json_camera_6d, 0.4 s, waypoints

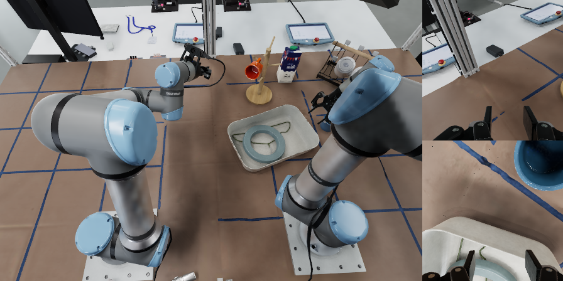R 458 -103 1010, -37 48 79, 56 80 -22, 58. L -34 -320 996, 34 -37 86, 86 49 -13, 38. Camera 940, -2 -51 -86
{"right": {"position": [0.458, -0.103, 1.010], "rotation": [0.739, -0.364, 0.567, 0.562, 0.797, -0.221], "gripper": 0.058}, "left": {"position": [-0.034, -0.320, 0.996], "rotation": [0.376, -0.787, -0.490, 0.860, 0.493, -0.131], "gripper": 0.038}}

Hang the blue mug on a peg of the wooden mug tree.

{"right": {"position": [0.587, -0.140, 1.065], "rotation": [0.872, 0.222, 0.437, 0.038, 0.858, -0.512], "gripper": 0.059}, "left": {"position": [-0.034, -0.320, 0.996], "rotation": [0.376, -0.788, -0.488, 0.861, 0.492, -0.132], "gripper": 0.038}}
